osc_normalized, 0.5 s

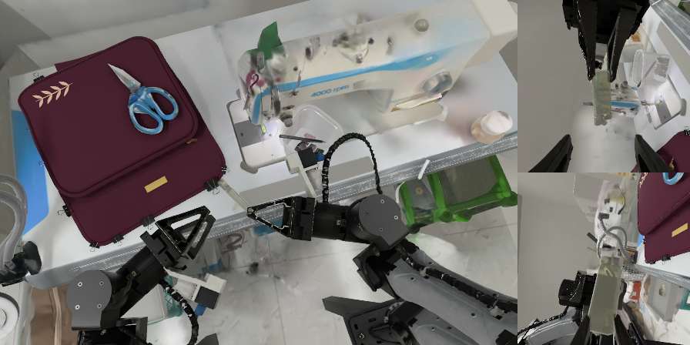R 254 -28 196, 39 92 2, 19 -5 -98, 21. L 269 51 194, 44 -90 -1, -2 0 -100, 60. Camera 143 -10 751, 30 -7 -95, -29 -96 -1

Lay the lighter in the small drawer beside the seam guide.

[0.002, -0.001, 0.000, 0.006, 0.003, 0.000, 0.78, 0.000, 0.000, 0.000, 0.000, 0.000, 0.000, -0.30]
